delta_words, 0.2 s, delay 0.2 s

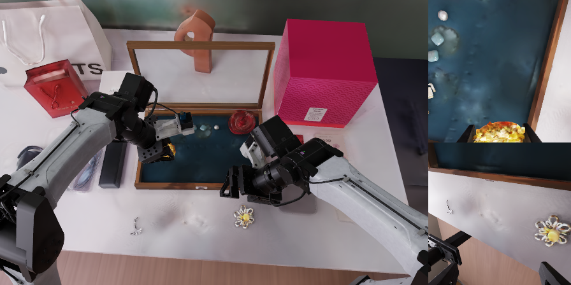R 54 680 231, -53 85 -3, 85 53 1, 77. L -117 698 357, 42 90 10, 25 -1 -97, 43. Camera 807, 0 88 48, 100 0 0

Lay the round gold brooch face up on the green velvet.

R right 22 down 35 near 16 cw 1 tipright 23 open 2 L left 21 down 47 away 1 tipnear 6 ccw 1 tipleft 22 close 6
